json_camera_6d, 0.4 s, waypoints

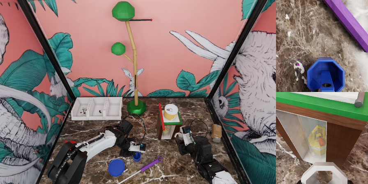R 237 261 778, -28 -23 93, 94 -25 22, 45. L -23 360 805, 46 68 57, -20 70 -68, 10. Camera 882, -1 -70 -71
{"right": {"position": [0.237, 0.261, 0.778], "rotation": [-0.184, -0.941, -0.284, 0.941, -0.252, 0.224], "gripper": 0.045}, "left": {"position": [-0.023, 0.360, 0.805], "rotation": [0.864, -0.204, -0.460, -0.197, 0.703, -0.683], "gripper": 0.010}}

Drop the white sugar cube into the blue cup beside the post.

{"right": {"position": [0.237, 0.261, 0.778], "rotation": [-0.182, -0.942, -0.280, 0.944, -0.248, 0.220], "gripper": 0.000}, "left": {"position": [-0.023, 0.366, 0.808], "rotation": [0.874, -0.207, -0.440, -0.177, 0.707, -0.685], "gripper": 0.008}}
